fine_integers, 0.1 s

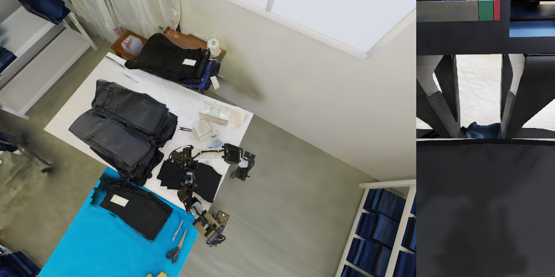R 335 -37 107, -8 19 -98, -93 -37 0, 28. L 317 -9 110, 36 -90 -25, -93 -36 -1, 29. Camera 148 72 1364, 13 -26 -96, -89 -45 0
33499,-3668,10702,-24981,16857,2629,2849,31740,-919,10955,16905,-11631,13235,2932

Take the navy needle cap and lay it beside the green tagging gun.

33511,-3688,10702,-24995,16848,2601,0,32222,-911,10214,17248,-11380,13276,3048
